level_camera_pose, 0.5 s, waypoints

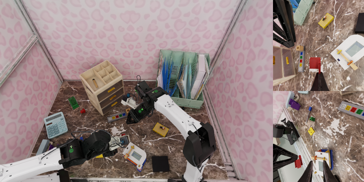R -42 697 371, -61 78 -14, 53 53 66, 22. L -97 714 282, 52 67 53, 26 47 -84, 2. Camera 912, -1 77 63, 100 1 0
R489674343439578486553553566022 L476678321552567553526547416002

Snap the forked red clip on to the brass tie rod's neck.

L474683330567550555510568427000
